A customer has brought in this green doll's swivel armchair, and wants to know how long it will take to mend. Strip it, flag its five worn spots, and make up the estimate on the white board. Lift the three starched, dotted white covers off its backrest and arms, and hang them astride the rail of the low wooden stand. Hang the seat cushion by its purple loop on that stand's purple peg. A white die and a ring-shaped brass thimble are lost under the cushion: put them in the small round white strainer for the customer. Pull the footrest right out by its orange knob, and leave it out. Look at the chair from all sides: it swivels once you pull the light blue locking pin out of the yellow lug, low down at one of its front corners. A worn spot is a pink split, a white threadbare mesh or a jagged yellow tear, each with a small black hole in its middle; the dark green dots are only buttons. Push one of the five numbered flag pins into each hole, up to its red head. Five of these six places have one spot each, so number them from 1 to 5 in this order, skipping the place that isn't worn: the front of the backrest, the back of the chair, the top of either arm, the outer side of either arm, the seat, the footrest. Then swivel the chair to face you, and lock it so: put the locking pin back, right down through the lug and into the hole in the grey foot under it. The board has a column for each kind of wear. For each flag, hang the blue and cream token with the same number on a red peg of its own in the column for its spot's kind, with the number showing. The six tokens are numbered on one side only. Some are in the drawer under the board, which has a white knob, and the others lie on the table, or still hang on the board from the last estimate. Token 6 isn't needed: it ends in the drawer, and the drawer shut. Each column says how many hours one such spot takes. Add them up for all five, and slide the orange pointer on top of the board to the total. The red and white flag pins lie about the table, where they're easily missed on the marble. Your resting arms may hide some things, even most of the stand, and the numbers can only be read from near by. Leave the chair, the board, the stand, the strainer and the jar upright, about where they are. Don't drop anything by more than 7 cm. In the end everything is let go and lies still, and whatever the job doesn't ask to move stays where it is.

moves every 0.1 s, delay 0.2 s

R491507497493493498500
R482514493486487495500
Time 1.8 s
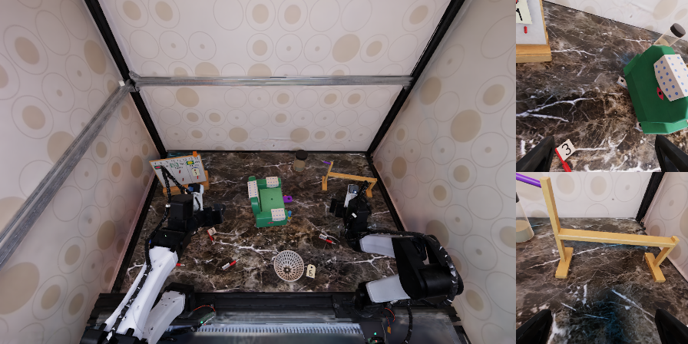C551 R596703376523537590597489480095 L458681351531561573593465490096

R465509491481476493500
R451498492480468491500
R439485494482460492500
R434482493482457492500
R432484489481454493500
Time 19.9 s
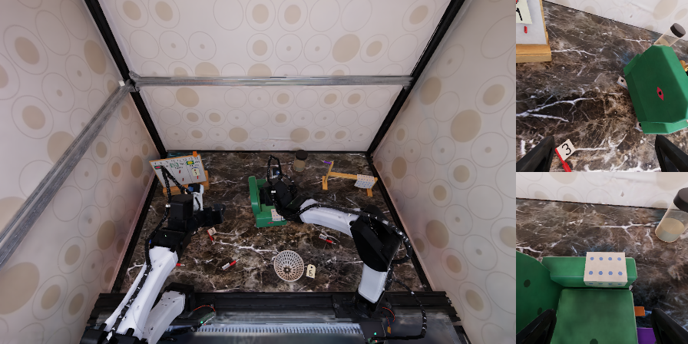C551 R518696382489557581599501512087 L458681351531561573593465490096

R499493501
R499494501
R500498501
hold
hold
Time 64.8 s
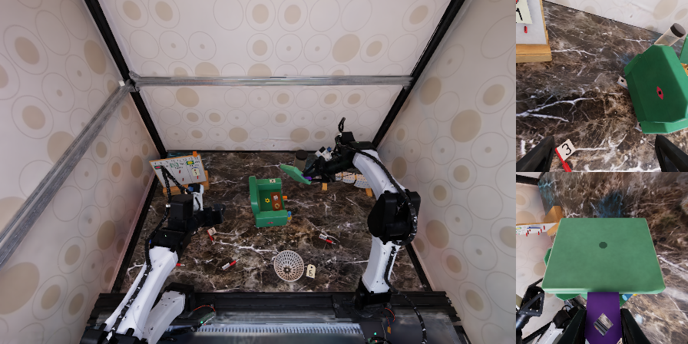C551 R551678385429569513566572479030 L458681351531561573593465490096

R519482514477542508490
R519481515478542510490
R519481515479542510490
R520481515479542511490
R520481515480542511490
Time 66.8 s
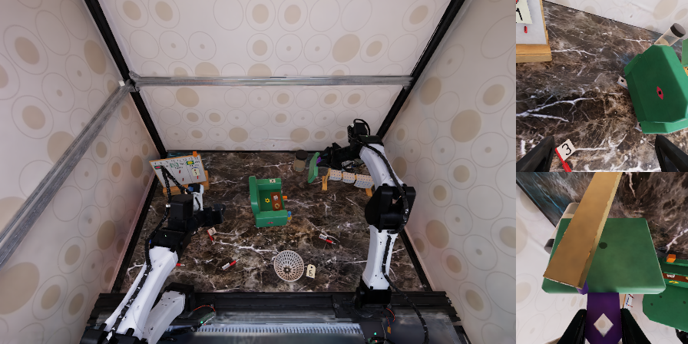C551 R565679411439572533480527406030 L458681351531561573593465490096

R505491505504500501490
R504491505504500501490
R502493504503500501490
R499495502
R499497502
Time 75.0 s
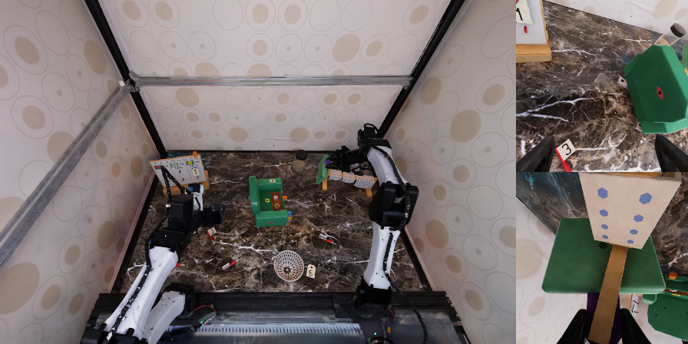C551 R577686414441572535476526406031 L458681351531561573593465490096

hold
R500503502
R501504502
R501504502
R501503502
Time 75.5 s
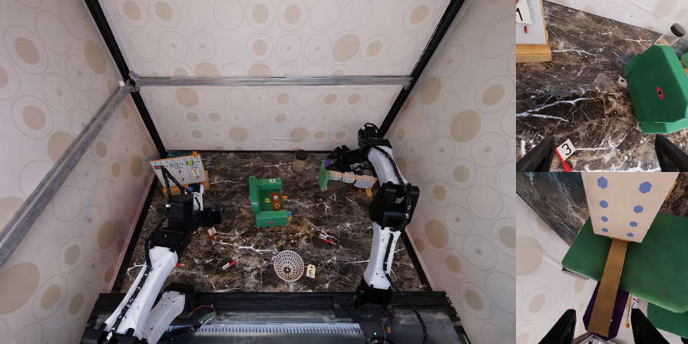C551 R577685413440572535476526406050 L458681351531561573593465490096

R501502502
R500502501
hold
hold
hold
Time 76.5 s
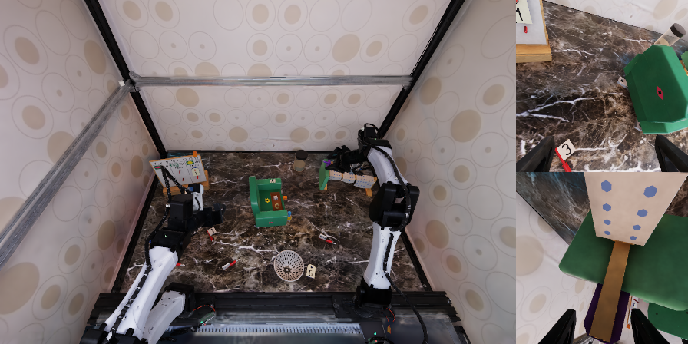C551 R577685414440571536476527407050 L458681351531561573593465490096

hold
hold
hold
hold
hold
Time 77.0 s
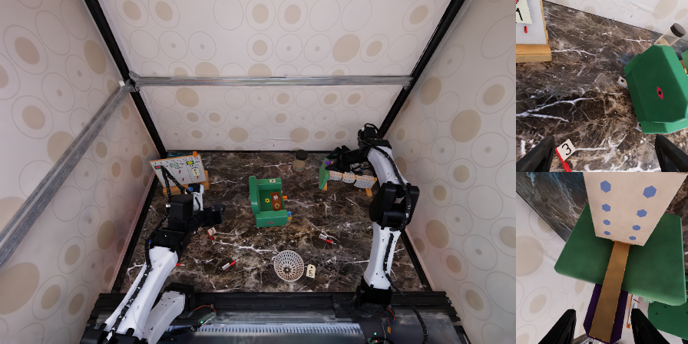C551 R577685414440571536476527407050 L458681351531561573593465490096

hold
hold
hold
hold
hold
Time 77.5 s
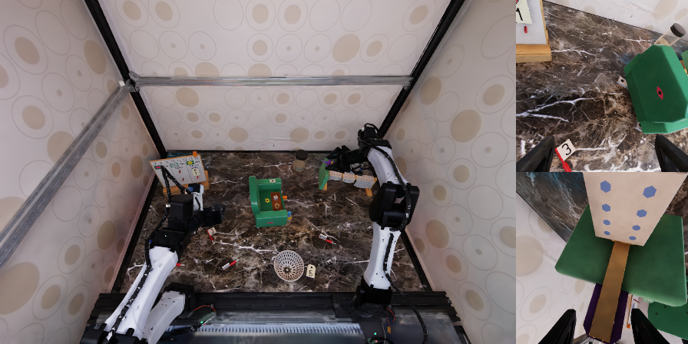C551 R577685414440571536476526407050 L458681351531561573593465490096

R502499496498499500500
R503497492497499500500
R507490488497499500500
R512482486
R515472486
R515464484
R511461485
R507462485
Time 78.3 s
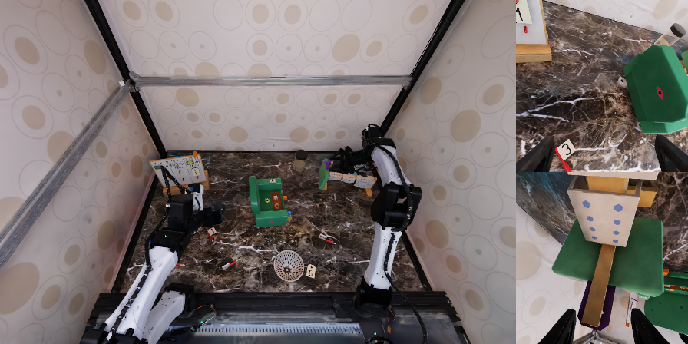C551 R581682410440573533475523406050 L458681351531561573593465490096

R503468488503499500500
R502474492503499500500
R501483493
R501485495
R501486496503499500500
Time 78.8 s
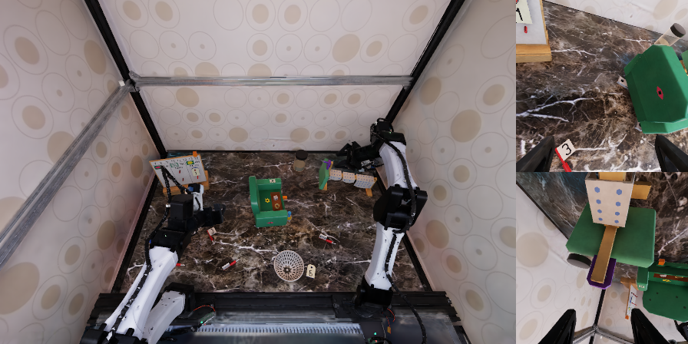C551 R583675408441573534475524406050 L458681351531561573593465490096

R501486496503499500500
R501486497503499500500
R501486497503499500500
R500486497503499500500
R500489498
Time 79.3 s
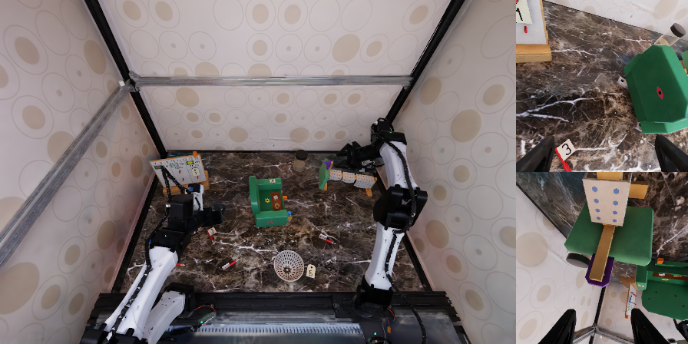C551 R583674408440573534475524406050 L458681351531561573593465490096

R499493498
R500496499
hold
hold
hold
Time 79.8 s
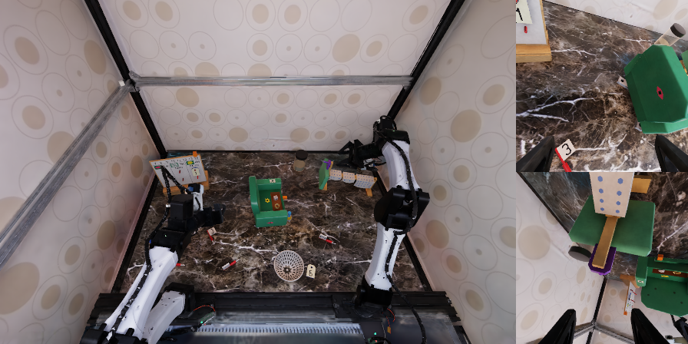C551 R583671407440572535476526406050 L458681351531561573593465490096

hold
R497503499505493496474
R493505498510486492474
R484507494515475486485
R477509491519467482500
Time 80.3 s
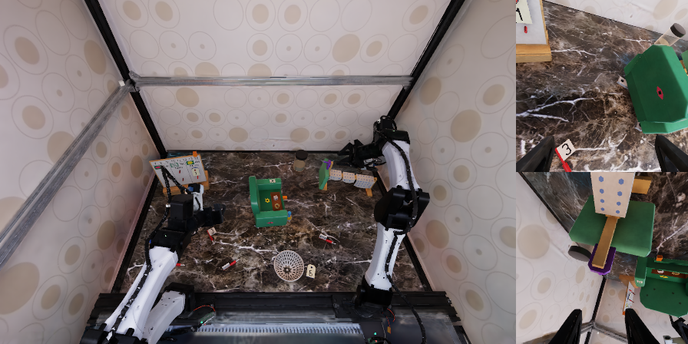C551 R583671407440572535481530406026 L458681351531561573593465490096

R470512489521462480500
R466513487521460480500
R468514485521459480500
R471515486522459481500
R472515486522459481500
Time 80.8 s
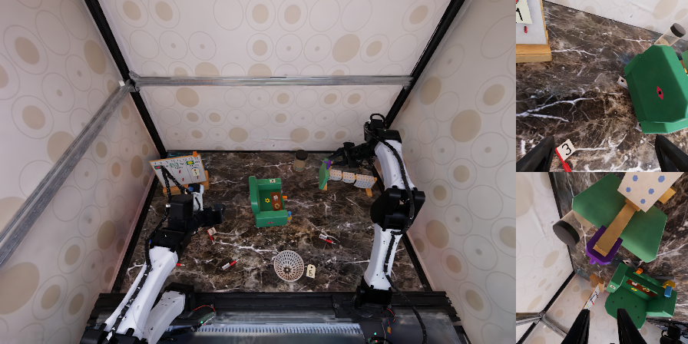C551 R573673403440575528527552419025 L458681351531561573593465490096

R471515486521459482500
R471514486521458483500
R471514486521458483500
R472514486521458484500
R472515487521457485500
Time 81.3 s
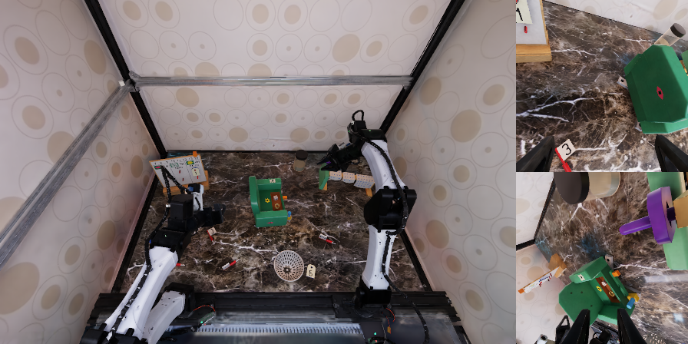C551 R563676397441579519569561460025 L458681351531561573593465490096

R472515487521457486500
R472516488521457487500
R472516489521456487500
R472517489520456488500
R471519491520455488500
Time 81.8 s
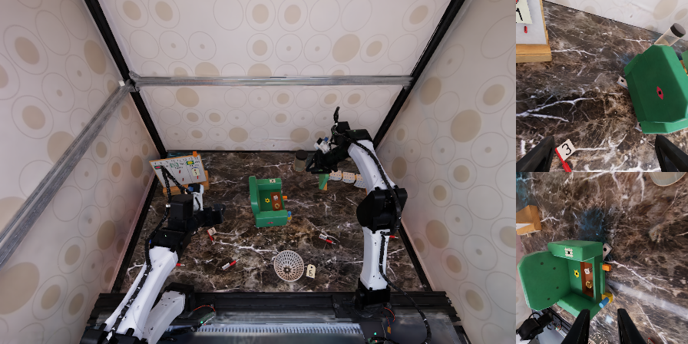C551 R552679392444582511583554517025 L458681351531561573593465490096

R471524491518455488500
R471532493517456488500
R471536493516456489500
R471538493517455490500
R471539495518455490500
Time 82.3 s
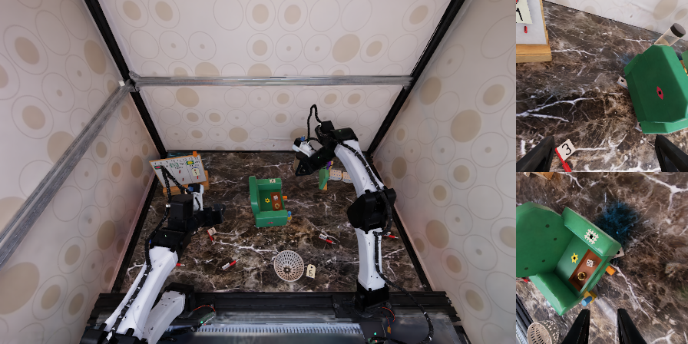C551 R541680389448585505562533571025 L458681351531561573593465490096

R470543495518455491500
R469547495517455492500
R470551494515456492500
R472555493513458492500
R476552492509464492500
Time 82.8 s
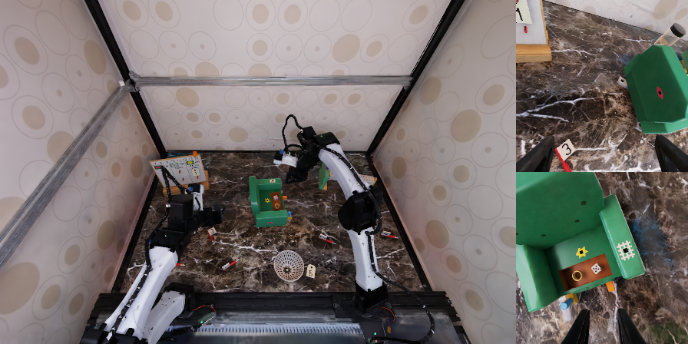C551 R530687386452588500516509598025 L458681351531561573593465490096

R479547492507470493500
R485540494503480494500
R489533495500488495500
R494529496498494496500
R496527497497497496500
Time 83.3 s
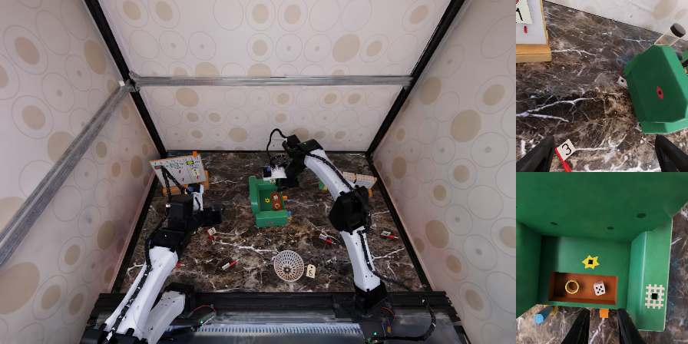C551 R523695384457590495482497598025 L458681351531561573593465490096

R497526497496498496500
R497525496496498496500
R497525496496499495500
R498525496495499495500
R498523496496499496500
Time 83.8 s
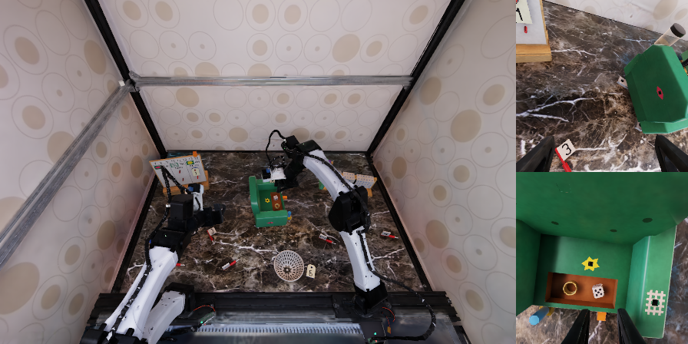C551 R522696385457590495479496598025 L458681351531561573593465490096

R499517497497500497500
R501506499
hold
R500497501
R500497501
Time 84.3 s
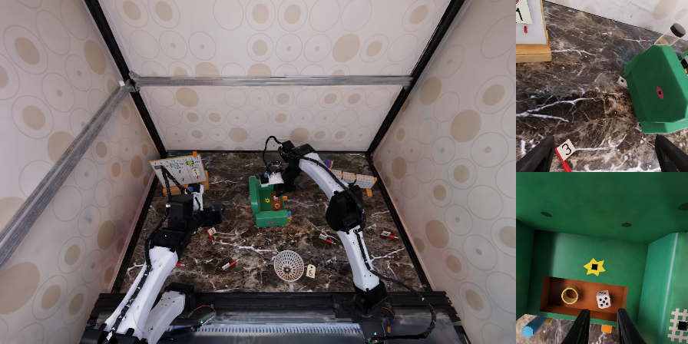C551 R522702383461592491478501598025 L458681351531561573593465490096

R500497501
R500497500
R500497500
R500497500
R500498500
R500498500
R500498500
R500498500
R500498500
R500498500
R500498500
R500498500
R500498500
R500502500
R500506500
R500510500500499500500
R500510500
R499509502
R500510501
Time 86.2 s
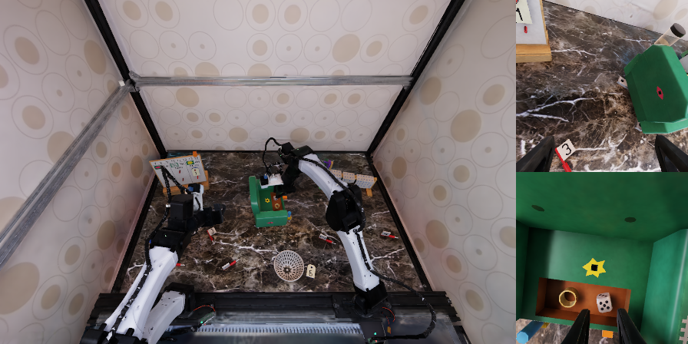C551 R522705383461592490479502598025 L458681351531561573593465490096

R499505502
R500504501
R499503502
hold
R500500502
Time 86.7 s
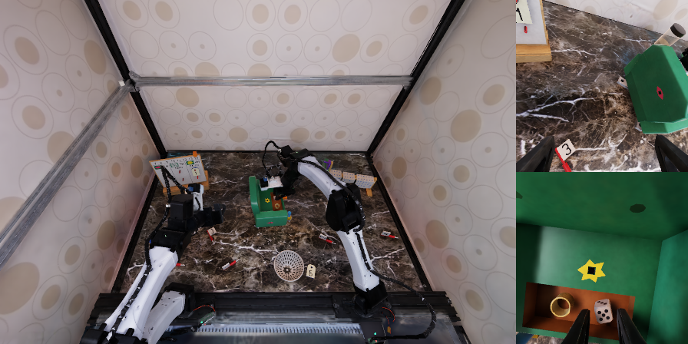C551 R522710383461592490479502598025 L458681351531561573593465490096

R500502501
hold
hold
R500495501
R500495500
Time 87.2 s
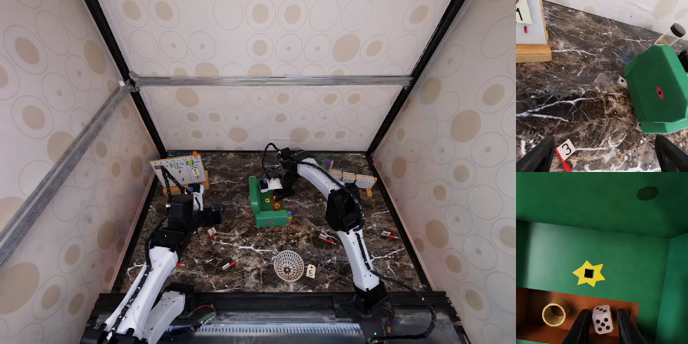C551 R522712383461592490479502598025 L458681351531561573593465490096

R500495500
R500495500
R500497500
hold
hold
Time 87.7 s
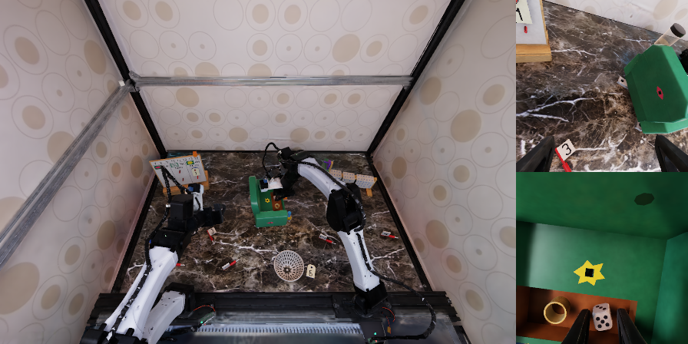C551 R522711384461592491478500598025 L458681351531561573593465490096

hold
hold
R500501500499500501475
R500501500499500501475
R500500500499500501485
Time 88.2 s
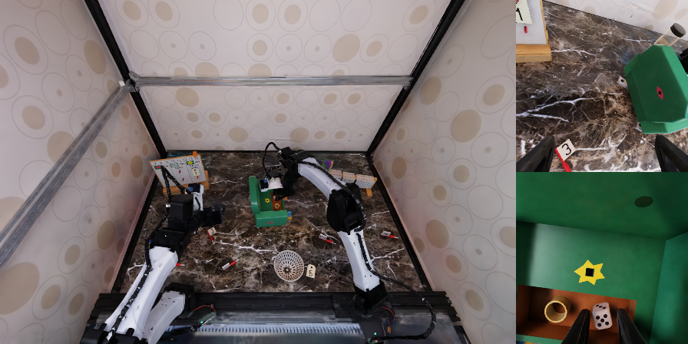C551 R522711384461592491478500598015 L458681351531561573593465490096

R500500500499500501485
R499500500499500501485
hold
hold
hold
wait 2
